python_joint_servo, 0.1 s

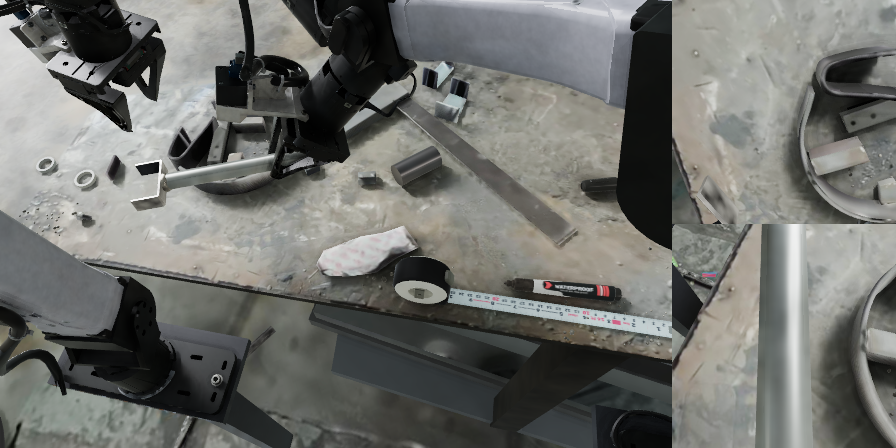R joints 54 131 112 -46 -35 -49, 239 189 116, -26 63 -73, 93 37 -1, 20. L joints 8 85 78 -81 -6 -71, 251 352 178, 2 11 -99, 98 -19 -1, 47. Camera -81 1 548, 49 20 -85, 21 -97 -11
right.servo_j([0.936, 2.290, 1.959, -0.799, -0.615, -0.857])
right.gripper.move(0.020)
left.servo_j([0.133, 1.491, 1.361, -1.415, -0.102, -1.241])
left.gripper.move(0.047)

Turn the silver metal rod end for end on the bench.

right.servo_j([0.927, 2.441, 2.011, -0.822, -0.688, -1.043])
right.gripper.move(0.000)
left.servo_j([0.173, 1.504, 1.383, -1.340, -0.193, -1.009])
left.gripper.move(0.048)
